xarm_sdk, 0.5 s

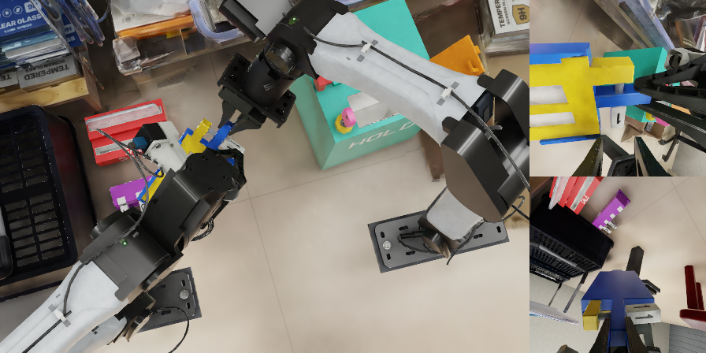R 216 35 319, -25 59 -77, -69 -66 -29, 14. L 161 46 321, 49 -49 -72, 35 -65 68, 30. Camera -8 36 1157, 16 -4 -99, -23 -97 0
right.set_servo_cartesian([215.9, 35.1, 318.9, -159.6, 35.1, -34.2])
right.set_gripper_position(128)
left.set_servo_cartesian([161.4, 45.5, 321.3, 136.9, -8.2, 36.2])
left.set_gripper_position(276)

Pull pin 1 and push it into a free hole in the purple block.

right.set_servo_cartesian([215.3, 34.7, 318.8, -159.8, 35.1, -34.3])
right.set_gripper_position(0)
left.set_servo_cartesian([165.1, 43.1, 320.2, 136.8, -8.2, 36.2])
left.set_gripper_position(223)
